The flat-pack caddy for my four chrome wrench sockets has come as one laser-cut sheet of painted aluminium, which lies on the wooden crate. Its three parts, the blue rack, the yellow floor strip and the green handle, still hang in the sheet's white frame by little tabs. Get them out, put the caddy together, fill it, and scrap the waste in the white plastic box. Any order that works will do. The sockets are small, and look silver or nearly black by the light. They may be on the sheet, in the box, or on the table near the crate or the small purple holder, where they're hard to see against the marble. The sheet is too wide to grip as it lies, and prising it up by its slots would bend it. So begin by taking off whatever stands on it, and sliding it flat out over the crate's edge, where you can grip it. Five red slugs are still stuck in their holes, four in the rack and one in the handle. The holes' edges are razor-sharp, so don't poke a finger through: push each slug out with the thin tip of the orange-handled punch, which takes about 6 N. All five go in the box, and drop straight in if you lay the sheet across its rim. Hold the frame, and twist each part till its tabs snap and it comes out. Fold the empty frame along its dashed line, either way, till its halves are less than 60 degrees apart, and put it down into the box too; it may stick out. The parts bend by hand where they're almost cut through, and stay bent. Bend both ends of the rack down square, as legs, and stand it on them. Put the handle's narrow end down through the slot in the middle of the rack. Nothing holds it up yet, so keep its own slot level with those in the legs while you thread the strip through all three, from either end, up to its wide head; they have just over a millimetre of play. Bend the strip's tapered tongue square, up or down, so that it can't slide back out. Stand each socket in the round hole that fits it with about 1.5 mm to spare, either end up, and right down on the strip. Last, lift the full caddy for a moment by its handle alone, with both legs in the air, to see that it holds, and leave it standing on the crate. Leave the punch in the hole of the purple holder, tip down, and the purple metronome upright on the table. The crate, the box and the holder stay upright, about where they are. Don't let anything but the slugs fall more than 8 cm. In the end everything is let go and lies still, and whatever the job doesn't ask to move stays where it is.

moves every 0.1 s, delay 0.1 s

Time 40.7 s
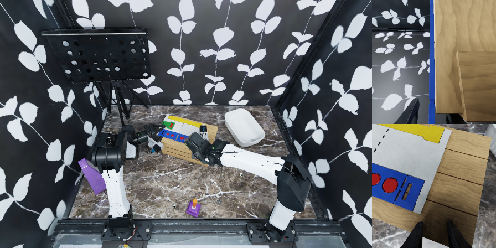C551 R520688357495577563600502505035 L474688391589500546501600499031

R491473448505465503500 L497501504500498500488
R491472448506465504500 L498500503500498500492
R491472448506465504506 L498500503500498500479
R491474447505465504506 L498500502500499500483
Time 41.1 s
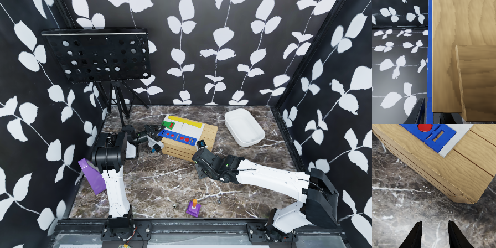C551 R520689339479581555593500536037 L474689392588500547501600499018

R492476446505465504505
R495479444504465503500
R497482443503465502500 L499491501
R498482443503465502500 L499481501
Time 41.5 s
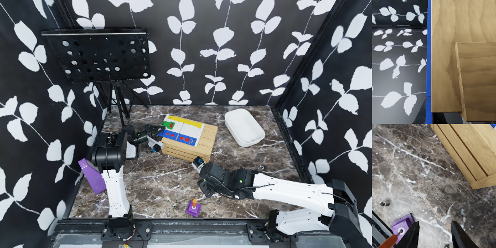C551 R519687317460583540572501570044 L474689392588500548501600499004

R498484443502465502506 L499465501
R499485442502466502506 L499449500
R499485462503476504500 L499435500
R499484482503487505500 L499425500506500500497
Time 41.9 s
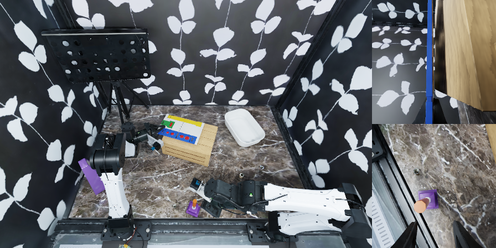C551 R519688298453586521543501590049 L473685393587503548501600493004

R499483499504495507500 L500439499507501500497
R497482504504498508500 L500458497506501500497
R496481505505499508500 L500475496504501500497
R496481505505499508500 L500480496504501500497
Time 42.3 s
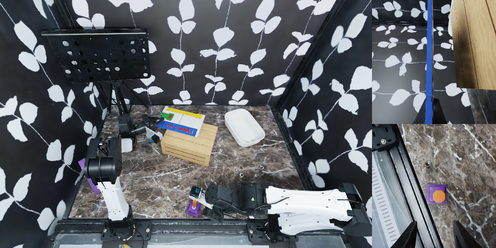C551 R519688294453587517536501593049 L473673394587503549501600493004

R496482505504499508500 L500477496507501500497
R496487505503500506500 L501475496509501500497
R496493504502500504500 L501474496509501500497
R497498503 L501477496508501500497
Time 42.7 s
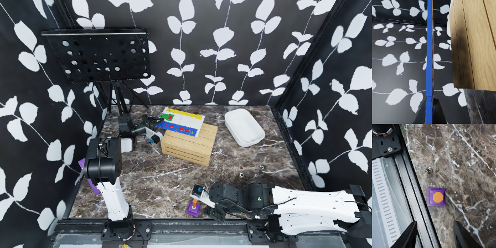C551 R519684295447583518534501594049 L473673394587503549501600492004

R498499502 L501484497506501500497
L500493499503501500497
L500500500
hold
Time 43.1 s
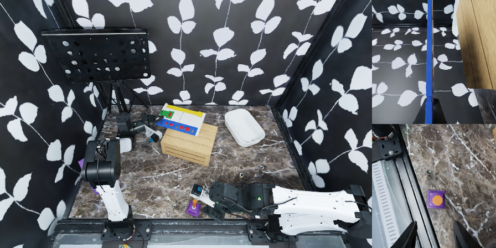C551 R518683295446582519534501594049 L473668393587500549500600499004

L500502501
L500502501
L500502501
L500502501
L500502501
L500502501
L500502501
L500502501
L500502501
L500502501
L500502501
L500503501
L500503501
R487517506498501496490 L500503501
R474533512497501492490 L500502500
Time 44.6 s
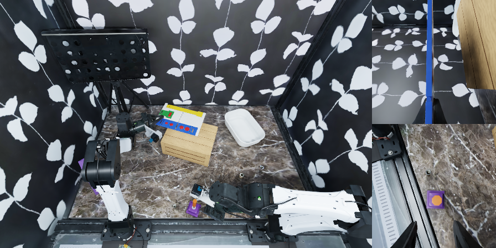C551 R518684295447582519534501594047 L473667393587500549500600499004

R471537512497501494489 L500502500
R472524508499499500494 L500503500
R477501503500498507494 L500502500
R483495501500498506500 L500502500
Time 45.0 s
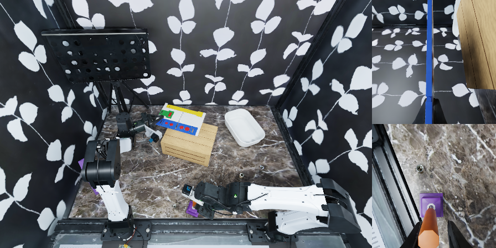C551 R513697299456588519538498593034 L473667393587500549500600499004

R490497499500498503495 L500502500
R493499498 L500502500
R494498498499498502493
R495497497499498502495
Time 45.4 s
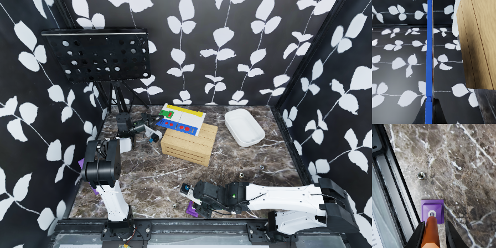C551 R511696300454587520538499593029 L473667393587500549500600499004

R496497498499498501474
R497497498500499501476
R498498499500499501486
R498497500500500501486
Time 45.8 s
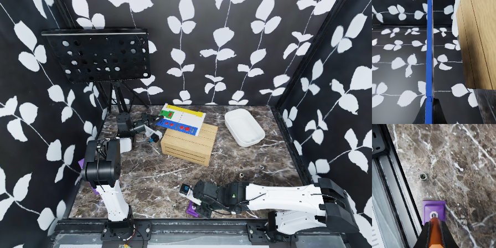C551 R510696299453586518536500593015 L473668393587500549500600499004

R498498500500500501486
R498498500
R498498500
R499498500
R499498500
R499498500
R499498501
R499498500
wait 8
R501496500
R502493500501500502490
R503488500501500504490 L513484490500497500497
R506484499501500506490 L527467480500493500497
R508479498502500508490 L539453471500489500497
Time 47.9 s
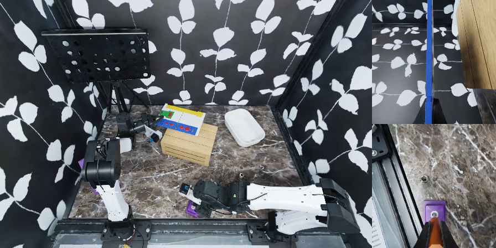C551 R510694299450585519536501593014 L474668393586501551500600497004

R510479497502500508490 L549441466503489500497
R510472498501500504490 L554452475503485500497
R509466498 L554471487500481501497
R521462507499505497490 L556493500496477501497
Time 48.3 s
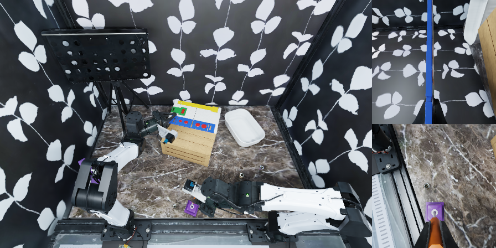C551 R510685299442579521536502593014 L490651382584499554500600502004

R535461516498510497490 L555502508497475501497
R555471526497516495490 L554495513501473501497
R565478530496519493490 L554486518505473500497
R568483530496520492490 L554479519508473498497
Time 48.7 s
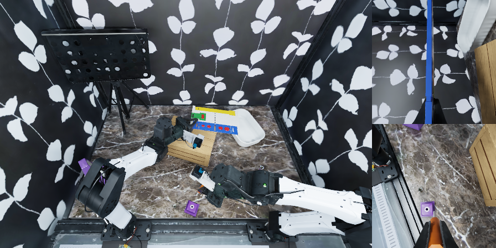C551 R517668306442577527546503589014 L517657379574510567494599492004

R567484529495520492490 L554475518510473497497
R567486528494520493490 L552480518510475495497
R566488527494519493490 L551485517510476494497
R565492525494517493490 L547496518510479494497
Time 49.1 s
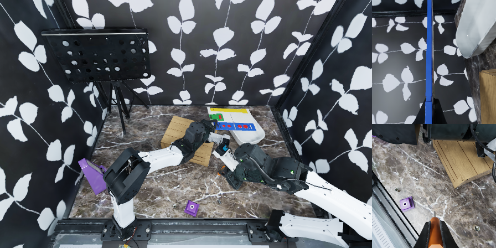C551 R537659320453578541568504573014 L539662382559513579489599491004

R563494524494516494490 L544502518510480493497
R562498524494515495490 L540507517511483491497
R560500524494515496490 L538508517511485490497
R557502525493514496490 L537507516512488488497
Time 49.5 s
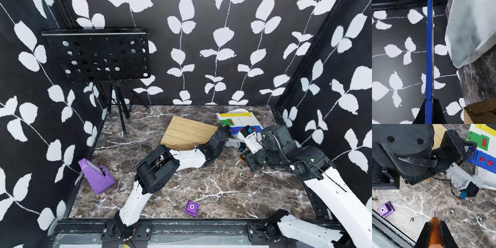C551 R556654332465580549584503555014 L554675385547517587484598490004

R554504526493514497490 L537506516512489487497
R553504528493514498490 L535505514512490486497
R552503528494514498490 L533506512511491486497
R552501530495515499490 L521503506510493488497
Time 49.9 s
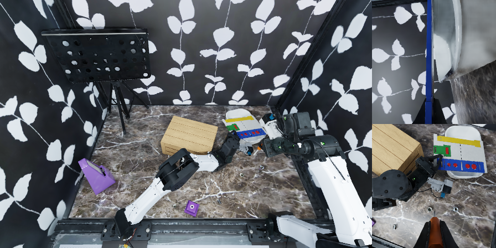C551 R577652343480582553595502532014 L567693391539514591484598491004

R552501531495516499490 L509507502507495491497
R554501531495517500490 L501508499506497493497
R554501532495518500490 L499510499505498495497
R555502533495519500490 L499506500504498496497
